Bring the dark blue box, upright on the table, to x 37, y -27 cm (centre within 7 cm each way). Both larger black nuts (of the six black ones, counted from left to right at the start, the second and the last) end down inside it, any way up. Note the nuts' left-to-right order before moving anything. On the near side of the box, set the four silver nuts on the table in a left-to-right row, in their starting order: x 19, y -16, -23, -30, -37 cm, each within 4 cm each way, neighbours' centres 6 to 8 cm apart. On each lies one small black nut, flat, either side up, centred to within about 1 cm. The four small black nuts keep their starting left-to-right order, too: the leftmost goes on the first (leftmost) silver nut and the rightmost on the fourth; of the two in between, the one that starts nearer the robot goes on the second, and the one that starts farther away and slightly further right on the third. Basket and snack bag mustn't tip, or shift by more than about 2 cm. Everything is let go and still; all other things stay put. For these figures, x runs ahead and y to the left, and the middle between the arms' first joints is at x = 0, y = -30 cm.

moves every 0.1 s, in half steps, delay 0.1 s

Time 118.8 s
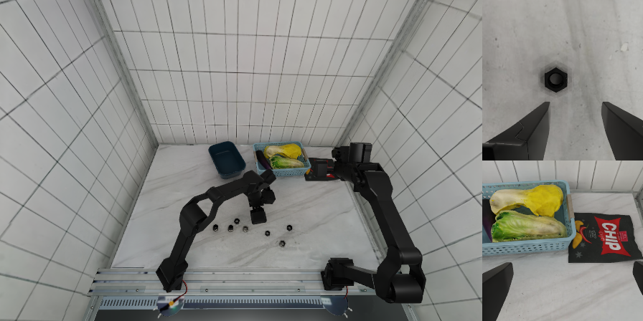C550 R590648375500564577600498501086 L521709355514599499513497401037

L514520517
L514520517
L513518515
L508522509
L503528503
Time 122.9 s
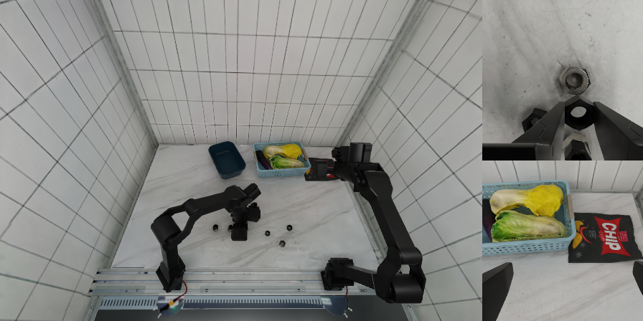C550 R590648375500564577600498501086 L505711338514599497495497400017

L521508500
L511514501
L504520502
L500518500
L498510501
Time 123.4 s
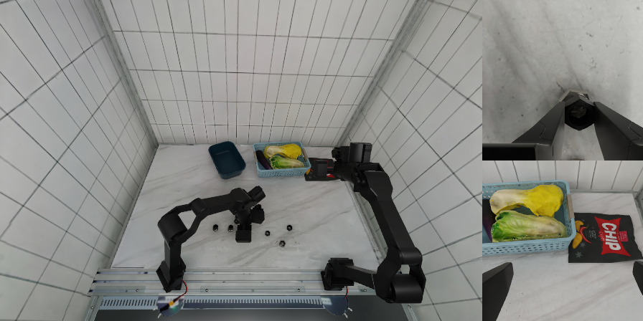C550 R590648375500564577600498501086 L508714337514599497495497400017

L498502501500500503517
L498500501501500502517
L501482502500500500516
L500466500
L491464511501490492500
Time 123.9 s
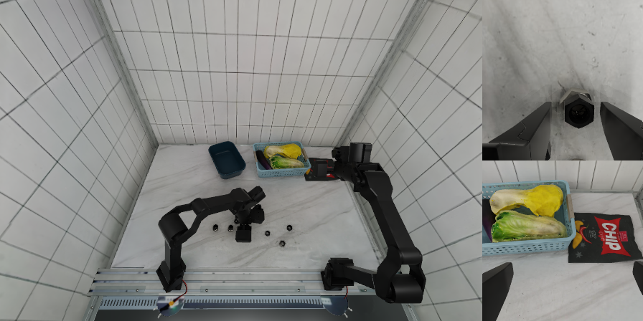C550 R590648375500564577600498501086 L508713338513599497495497400034

L477472519502480487500
L474478525501476483505
L474476522500476484505
L475476524500476484506
L474476525501476483500
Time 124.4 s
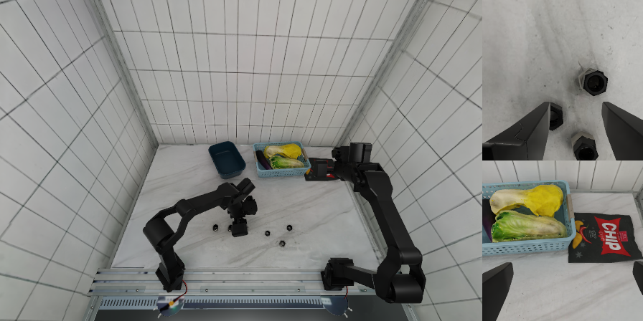C550 R590648375500564577600498501086 L503706342525597501512498401037

L485486513502486490500
L495496504
hold
hold
hold
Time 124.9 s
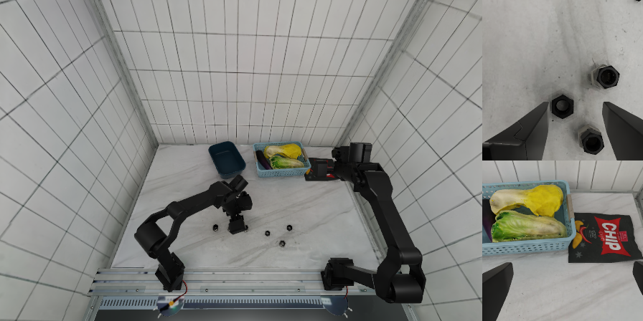C550 R590648375500564577600498501086 L500704344530595504521498402038

hold
L497512503
L495522504
L494530505
L494528505
L494528505497502500500
L495528507
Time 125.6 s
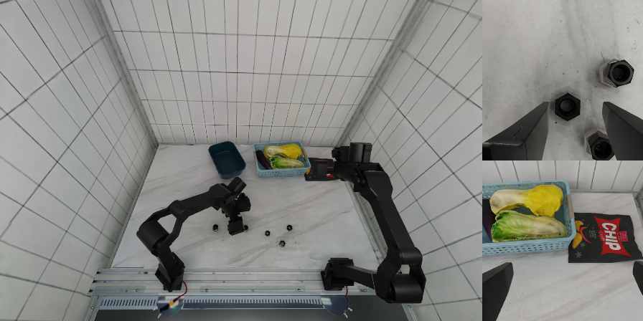C550 R590648375500564577600498501086 L499709345530595504521498402038

L494530505
L495524504
L498526501
L500528500
L500522500
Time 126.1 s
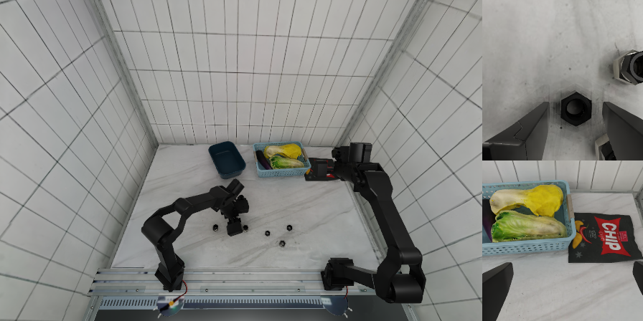C550 R590648375500564577600498501086 L498716346530595503521496402038

L500512500500500500493
L501506502500500500493
L500504500500500500464
L499502498500500500474
L500496500502500499481
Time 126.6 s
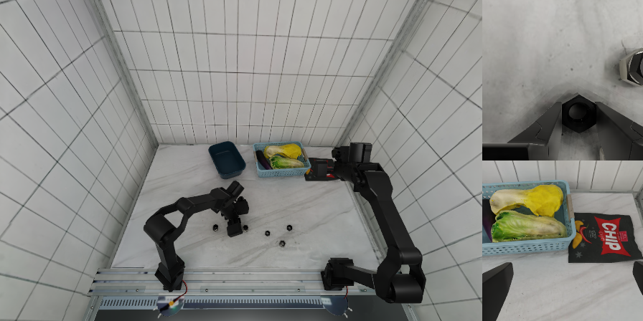C550 R590648375500564577600498501086 L498718347531595503521497402020

L499498498500502500482
L498500501498500501482
L501500502500500500482
L501468502
L500438500
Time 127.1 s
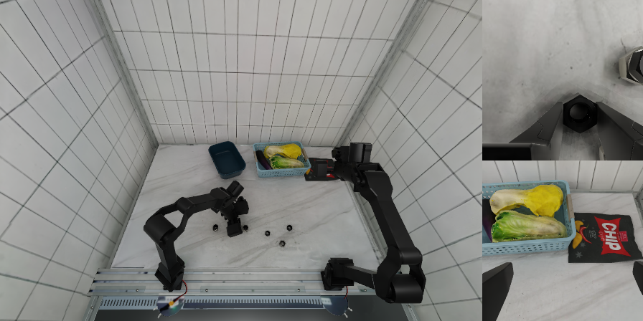C550 R590648375500564577600498501086 L498717347531595503520497402019

L498428523503492497490
L496440545506480495490
L496444556508474494490
L494444555506476495490
L496466532503486497490
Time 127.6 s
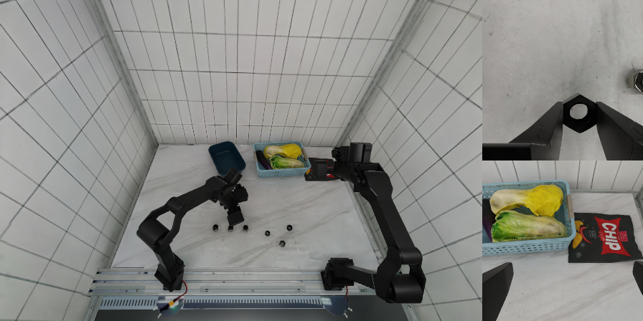C550 R590648375500564577600498501086 L497703355532594510533499405019

L498488513
hold
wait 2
L502500512503496500490
L505496540504484499490
L506490581509468498490
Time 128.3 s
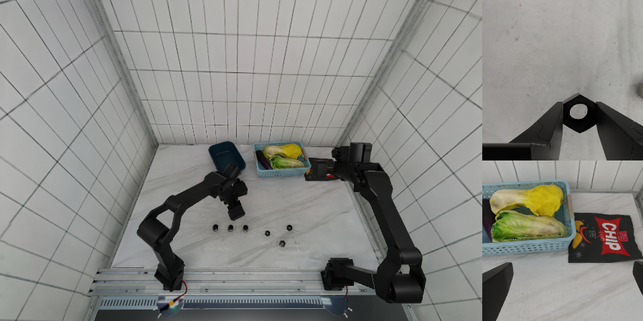C550 R590648375500564577600498501086 L497700359532594514538501408019

L505488617513452497490
L501486643516440494490
L494488660518432490490
L487486669522428486490
L478490666523428483490
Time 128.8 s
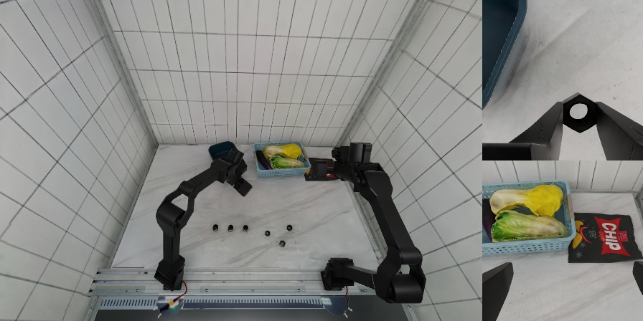C550 R590648375500564577600498501086 L497698392523589539576508436019

L472490655523430481490
L467492636523436481490
L464492612521446482490
L471496583518460484490
L482498550511476491490
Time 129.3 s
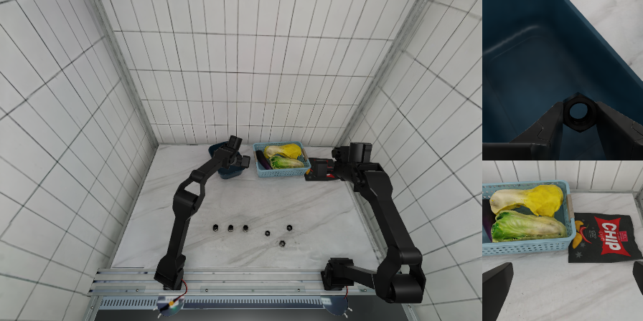C550 R590648375500564577600498501086 L490698425506577564599504486019

L491500521505490496490
L498498504
hold
hold
hold
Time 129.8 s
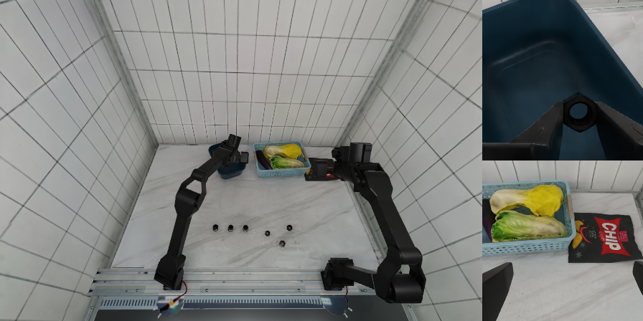C550 R590648375500564577600498501086 L489698430503574567600501494019

hold
L500510500490500501490
L500522500480500501490
L500528500476500500490
L500532497474500501490
L500532497484500500490
L499530498
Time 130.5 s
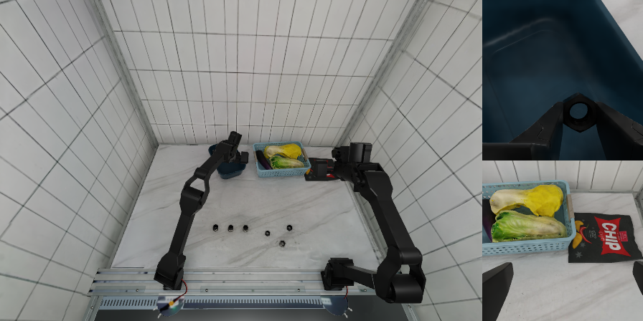C550 R590648375500564577600498501086 L489703429503584554600501494019

L500532500
L500534500
L500526500
L500516500
L502510499
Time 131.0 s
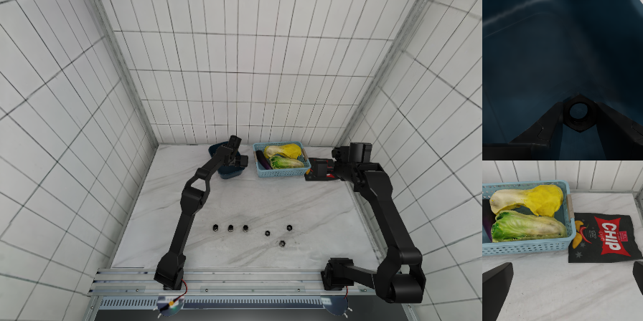C550 R590648375500564577600498501086 L488710429503585553600501494019

L500506500498500501517
L500504500498500501517
L500474500510500499516
L500446500520500499500
L501432502526500499505
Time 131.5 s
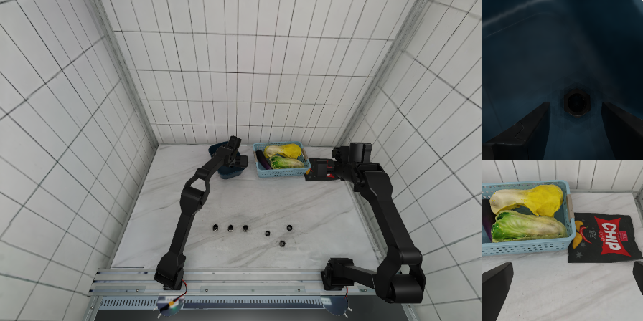C550 R590648375500564577600498501086 L488708429503583556600501494036

L500432503526500499507
L498462501514500498505
L499490498
hold
hold
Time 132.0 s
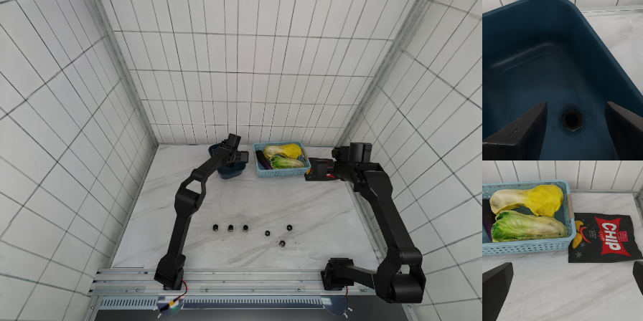C550 R590648375500564577600498501086 L489697430504574567600500494041

hold
hold
L489500499497496497500
L461502494490482488500
L427502486481464474500
L408498479476450465500
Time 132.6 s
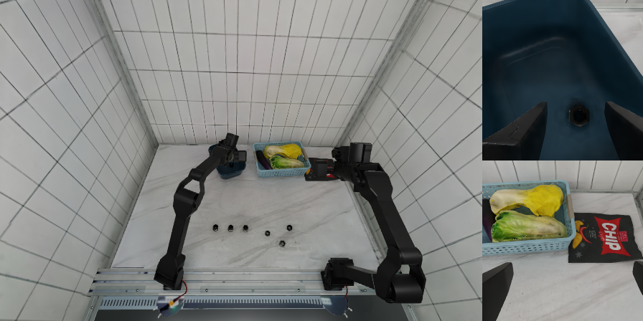C550 R590648375500564577600498501086 L484697429502577564600495502041

L406496473476446465500
L420496474478452471500
L449498480486468480500
L481500490494488492500
hold
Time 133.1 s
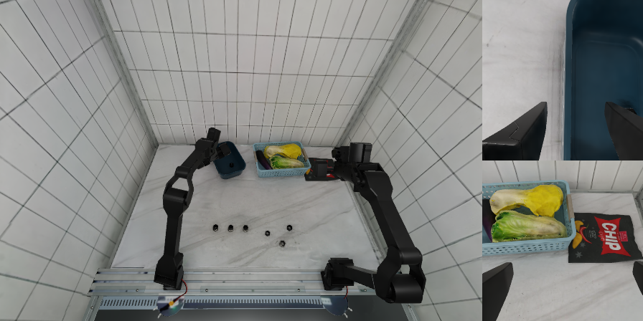C550 R590648375500564577600498501086 L465696423499586551588477542041

hold
hold
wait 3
L497508508
L495518515500500497500
L493524519
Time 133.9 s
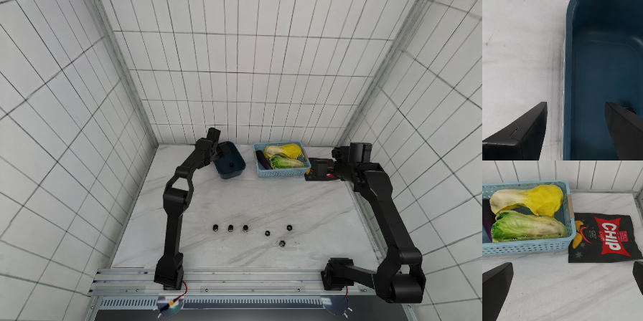C550 R590648375500564577600498501086 L465697424499586551588477542041

L492520515
L499520508500500500492
L507526505500500500492
L510530502
L507530502
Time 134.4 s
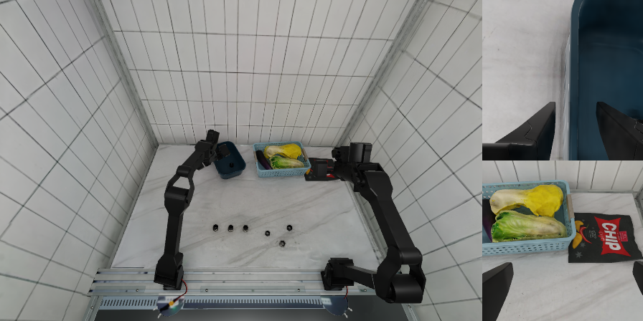C550 R590648375500564577600498501086 L465702426500586551588476541032

L504524502
L501516502500500500486
L501510502500500500486
L503506500500500500477
L502504499500500500484
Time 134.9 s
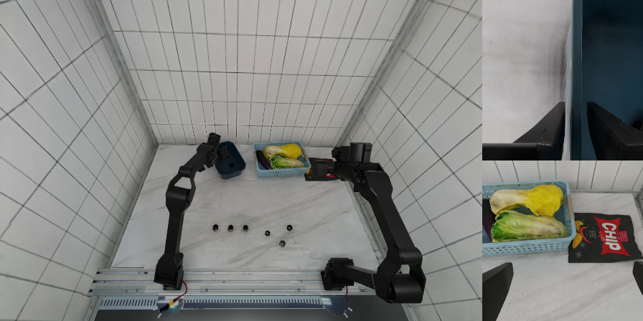C550 R590648375500564577600498501086 L466707427500586551588476541012

L502502499500500500492
hold
hold
hold
L500486500
L500472500
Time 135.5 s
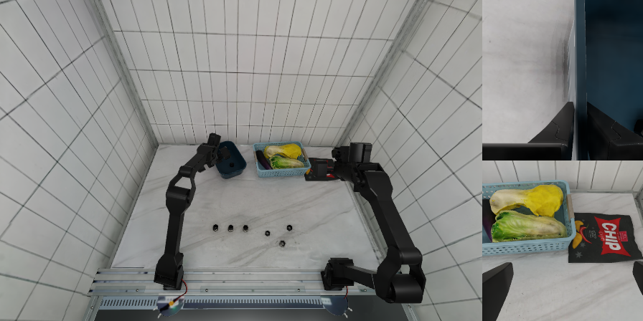C550 R590648375500564577600498501086 L466707427500586551588476541004

L497462479
L495456457
L500472469
L501488492
hold
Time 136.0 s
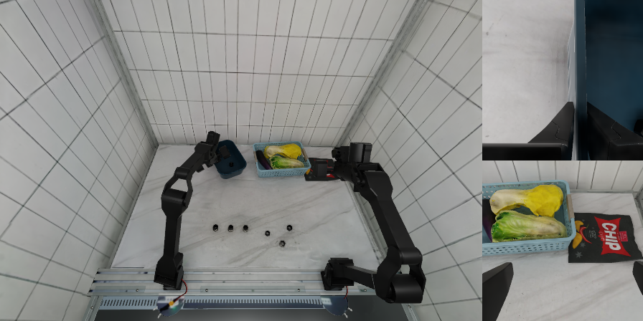C550 R590648375500564577600498501086 L465700421500586551588476541004

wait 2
L506498495
L522496476
L541496449498502501496
L558494427498504501496
L561498408500506500496
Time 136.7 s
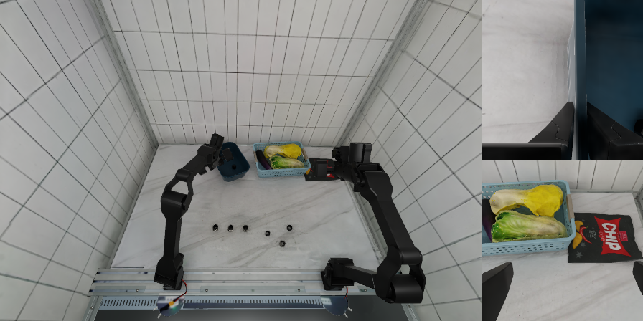C550 R590648375500564577600498501086 L471699415499586550588477541004

L561502393
L554504385500506500496
L543506384
L530510393500504500496
L520512407502504499496
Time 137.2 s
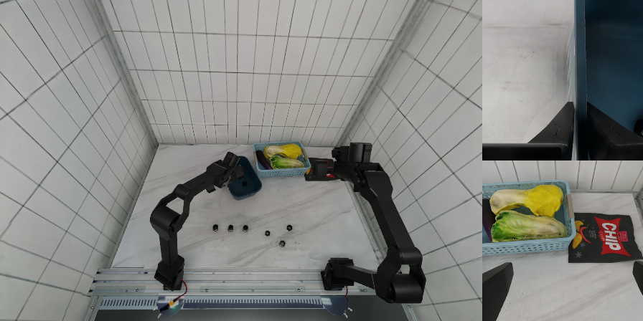C550 R590648375500564577600498501086 L484699388501586551590477536004

L511512427
L505506456501502502496
L499502483
hold
hold
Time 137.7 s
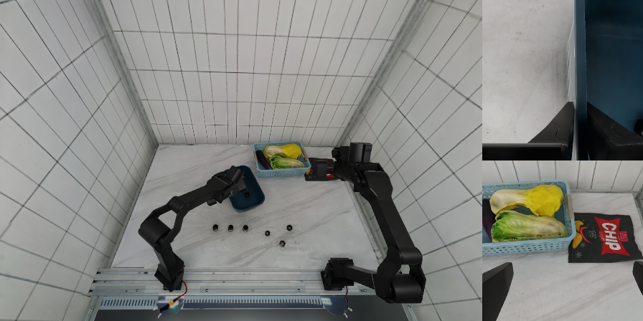C550 R590648375500564577600498501086 L486701375502586551591477535004

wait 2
L503512500
L503524500499502498496
L500528500
L499522498
L500520500
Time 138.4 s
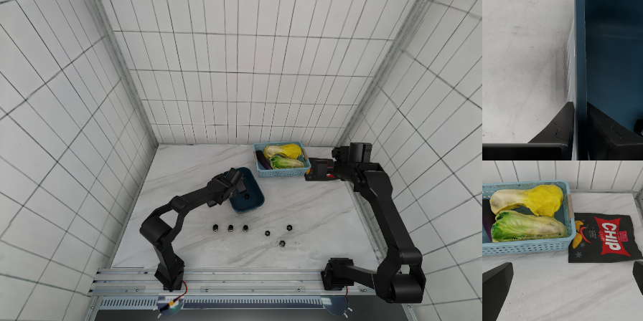C550 R590648375500564577600498501086 L486704375503586551591477534004

L498514501
L500510500
L500502500500498500522
L500500500500500500522
L497492500500500500523
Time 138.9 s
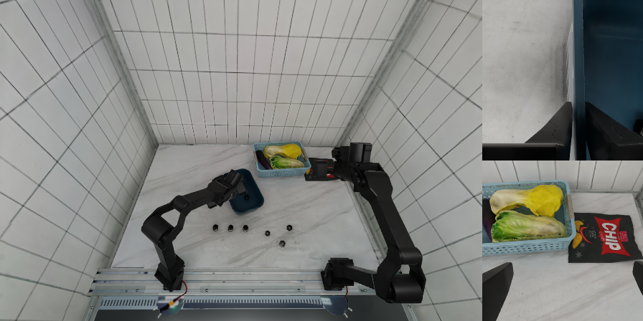C550 R590648375500564577600498501086 L486707375503586551591477534017

L494486500
L490460498500500500511
L485440495500500500511
L472436495500500500540
L459444498500500500540
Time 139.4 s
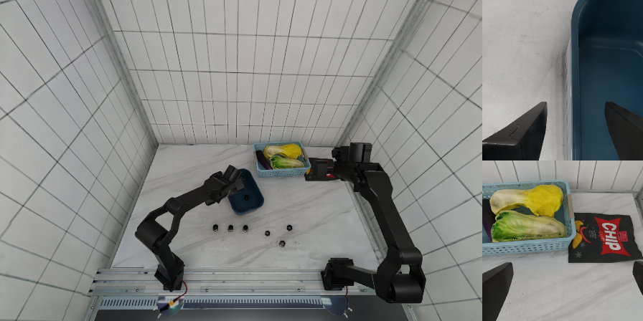C550 R590648375500564577600498501086 L484698375503586551591476534048

L473468499500500500532
L492490499500500500511
hold
hold
hold
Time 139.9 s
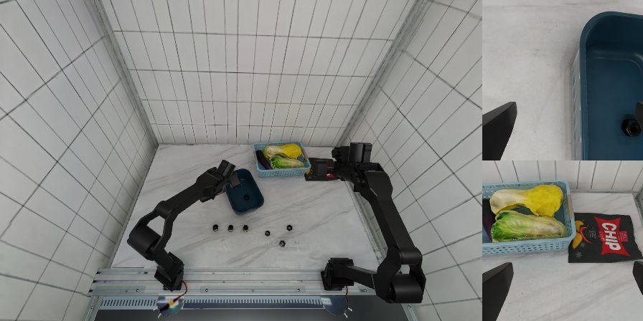C550 R590648375500564577600498501086 L479692374503586552591476534085

L491490505502500499500
L463456518507502496500
L425414530516504497500
L391378533523504499500
L371360518529504504500
L367356498532504507500
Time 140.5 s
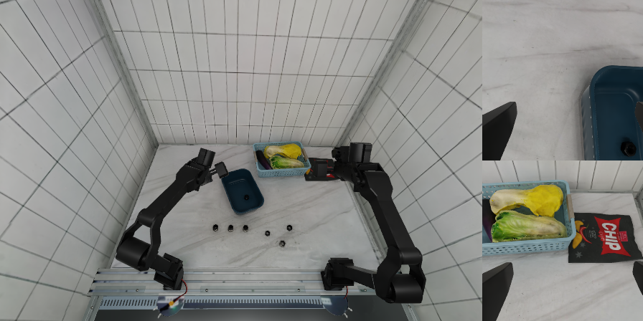C550 R590648375500564577600498501086 L463674380505579561591471530085

L381368481533504511500
L407394471526502512500
L444434477516502510500
L477474488507500505500
L497494497
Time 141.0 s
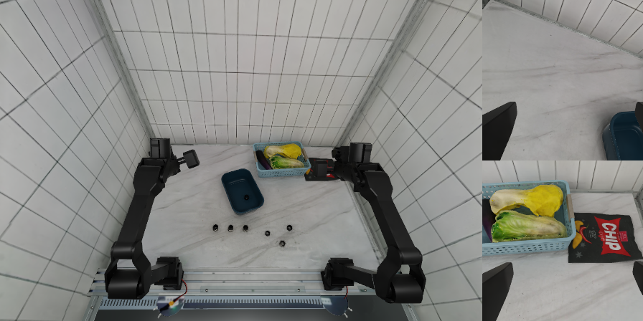C550 R590648375500564577600498501086 L440649377502565576594472522085

hold
hold
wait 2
R489510499496498501500
R461540494485492505500
R420582484474484509500
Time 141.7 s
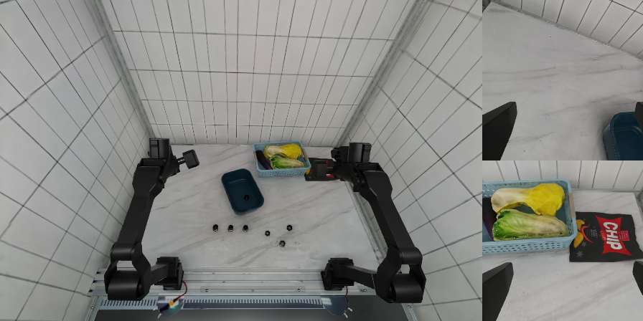C550 R588650375499565576600499503086 L440648376502564576594472521085

R389618463459476511500
R370640437448472507500
R367650406443470501500
R379652377439470494500
R405642355440472485500
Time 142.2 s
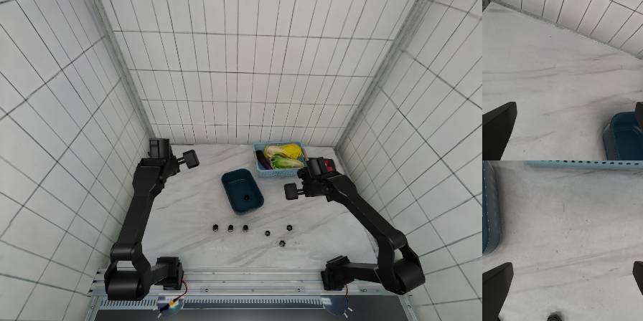C550 R560680359483589543597508523086 L440648376502564576594472521085

R434626346446474477500
R462604354454478474500
R487582374464480473500
R502558404475486477500
R507532441487492485500
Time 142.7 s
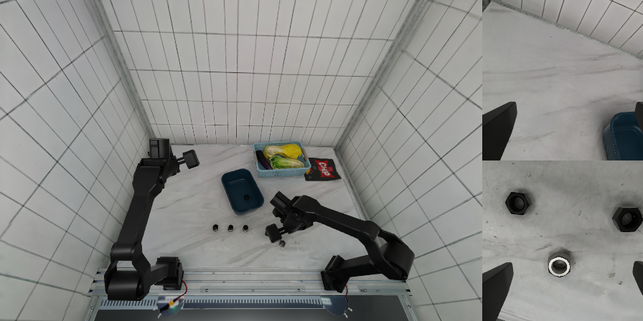C550 R549706324498600502592501540086 L440648376502564576594472521085

R503512476495496494500
R500502494
hold
hold
hold
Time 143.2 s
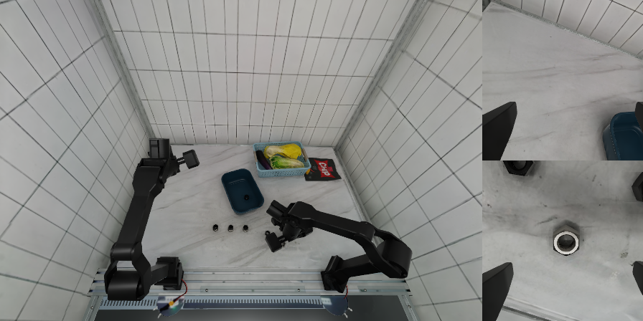C550 R550709319502600498591499542086 L440648376502564576594472521085

hold
R498512504500500500460
R494524505499498498460
R494530505499498498471
R493528504500498500492
R494524502500498500508
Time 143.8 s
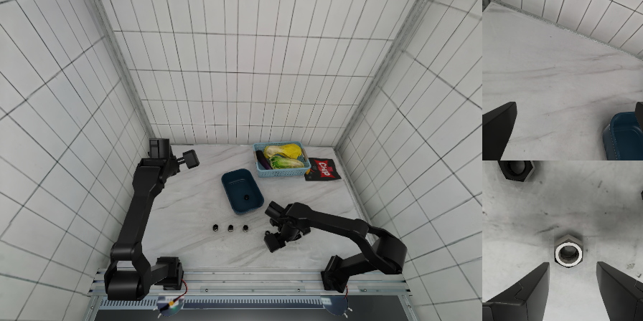C550 R549713320503600498590498543039 L440648376502564576594472521085

R497526503
R498528501
R500520500
R502510499500500500491
R500506500500500500491
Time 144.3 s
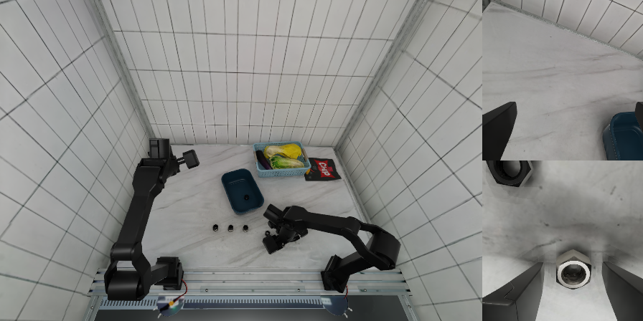C550 R548719320503600498590498543038 L440648376502564576594472521085

R500504500499500498466
R500502500500500500469
R500500500500500500479
R500500500500500500481
R498500501500500500481
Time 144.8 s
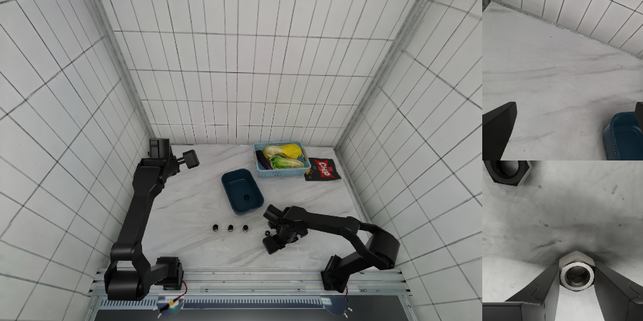C550 R548719320503600498590498544019 L440648376502564576594472521085

R500500500500500500481
R500482500
R500466500
R471452522500484500490
R443446544500468500490
R429444553501460502490
R432446550500460500490
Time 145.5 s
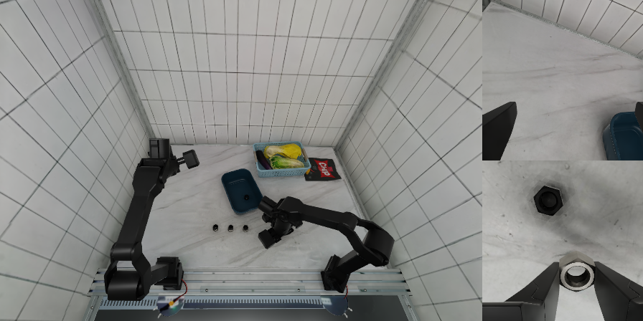C550 R541709326503600498583499556019 L440648376502564576594472521085

R459468529500476500490
R487490509500492500490
hold
hold
hold
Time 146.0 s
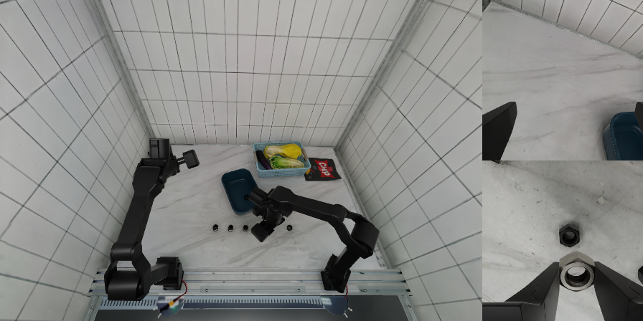C550 R534704331503600498575499567019 L440648376502564576594472521085

R494510505
R486518512
R482520513
R480518514
R482518513
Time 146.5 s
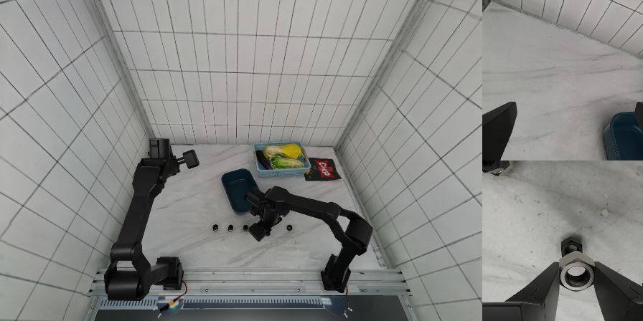C550 R531707332503600498574499567019 L440648376502564576594472521085

R482518513
R481518511
R481520511
R482520513
R482518513
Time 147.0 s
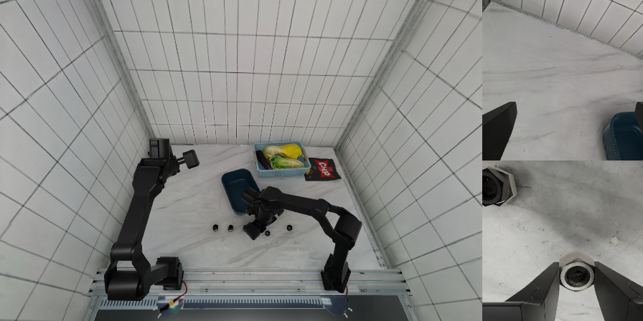C550 R527712335503600498574499567019 L440648376502564576594472521086

R489522509
R497526503
R500528500
R500516500
R500508500
